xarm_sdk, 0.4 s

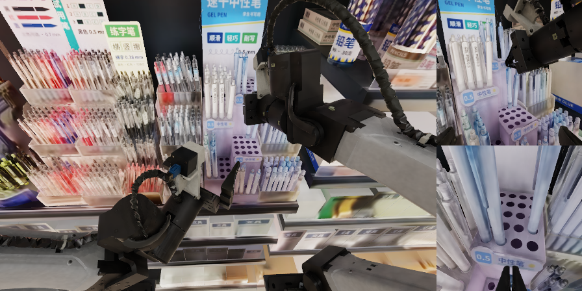R 342 -113 286, 91 15 -38, 17 -99 2, 5. L 189 -12 249, 83 -52 20, -53 -85 -2, 93. Camera -84 -1 544, 72 -5 -69, -4 -100 2
right.set_servo_cartesian([342.4, -112.5, 286.4, 176.3, -67.8, 13.2])
right.set_gripper_position(41)
left.set_servo_cartesian([189.1, -11.9, 249.3, -5.1, -78.5, 153.4])
left.set_gripper_position(850)

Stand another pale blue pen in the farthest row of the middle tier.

right.set_servo_cartesian([339.9, -112.9, 292.9, 176.6, -69.0, 13.2])
right.set_gripper_position(0)
left.set_servo_cartesian([189.1, -11.8, 249.2, -5.0, -78.6, 153.3])
